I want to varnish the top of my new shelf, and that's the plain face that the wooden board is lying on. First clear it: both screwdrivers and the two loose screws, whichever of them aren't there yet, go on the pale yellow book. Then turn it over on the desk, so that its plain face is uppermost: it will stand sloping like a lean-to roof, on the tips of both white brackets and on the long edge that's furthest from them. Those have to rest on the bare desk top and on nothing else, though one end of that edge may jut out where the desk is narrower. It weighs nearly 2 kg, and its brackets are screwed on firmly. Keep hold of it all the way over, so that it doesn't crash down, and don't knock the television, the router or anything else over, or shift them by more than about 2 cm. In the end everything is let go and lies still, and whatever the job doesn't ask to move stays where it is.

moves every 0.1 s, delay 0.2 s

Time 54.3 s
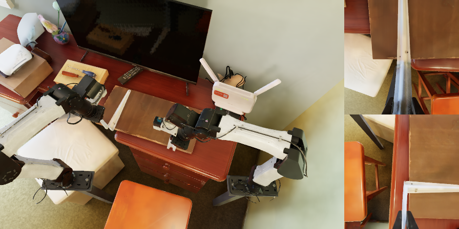C562 R503696327461591514532499595006 L429700351507597524595501470022

R501503497497500499494 L501493503
R500503497 L500494502
R500504497 L500495502
R500504496 L500496502
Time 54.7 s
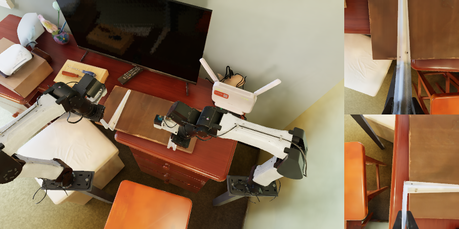C562 R504696327460591513531500595006 L429699351507597523595501470022

R500504496 L500496502
R500504496 L500496502
R500504496 L500496502
R501504496 L501496502
R501504496 L501496501
R501504496 L501496501
R501504496 L501497501
R501504496 L501496501
R501504496 L501497501
R501504496 L501497501
R501504496 L501497501
R501504496 L501497501
R501505496 L500497502
R501505496 L500497502
R501505496 L501498501
R501505497 L501498501
R501505496 L501498501
R501505496 L500498502
R501505496 L501499501
R501505496
R501505496
R502505496
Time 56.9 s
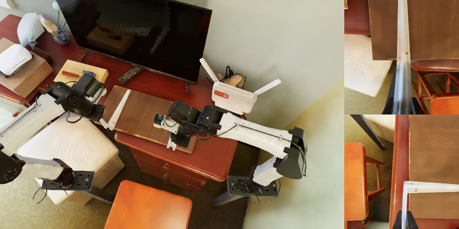C562 R503695328460591513532500595006 L428698351507597524595501470022

R502505496
R502506496
R502506496
R502506496
R501506494 L500500499
R500506492 L499500497
R497506486 L497500492
R496506482 L494501486499501500490
R494507474 L492503479
R493507468498501498494 L491507473497501499490
R492508464498501497494 L491511469496501500490
R492508461497501497494 L492513467495501500490
